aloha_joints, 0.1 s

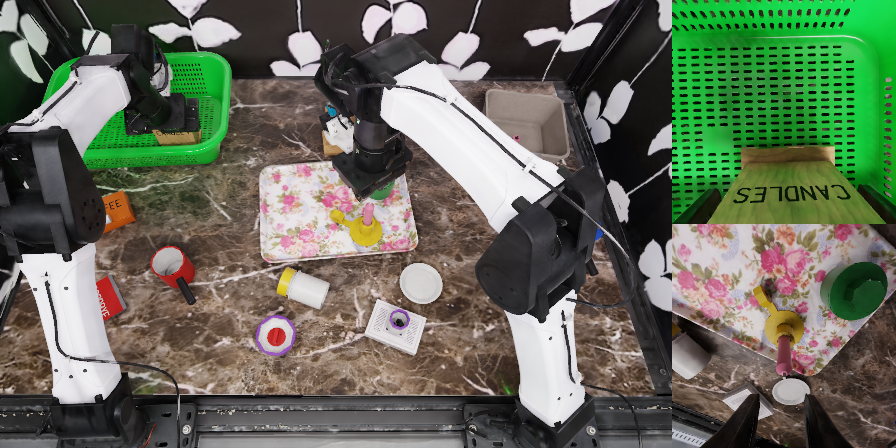R joints 36 127 126 -90 1 0, 347 -63 154, 0 -2 -100, 58 -81 2, 32. L joints -1 135 115 -46 -1 -1, 559 324 57, 39 2 -92, 6 -100 1, 92. Camera -3 -2 719, 45 -1 -89, 0 -100 1
[-0.018, 2.363, 2.014, -0.798, -0.014, -0.017, 0.99, 0.624, 2.215, 2.196, -1.569, 0.022, -0.005, 0.34]

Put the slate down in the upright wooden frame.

[-0.025, 2.252, 2.006, -0.920, -0.014, -0.015, 1.00, 0.624, 2.215, 2.196, -1.569, 0.022, -0.005, 0.35]
